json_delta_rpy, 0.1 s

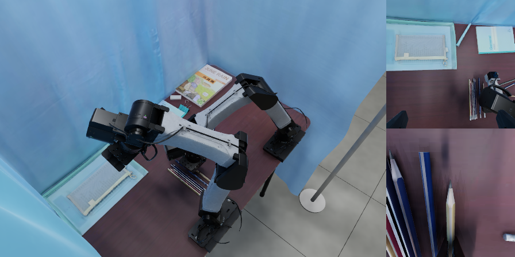R 185 120 14, -1 -1 -100, 0 -100 1, 6. L 250 322 336, 51 -12 -85, 0 -99 14, 94. Camera -185 528 1005, 41 -44 -80, -75 -66 -1

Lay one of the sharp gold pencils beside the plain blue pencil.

{"right": {"grip": 0.00}}
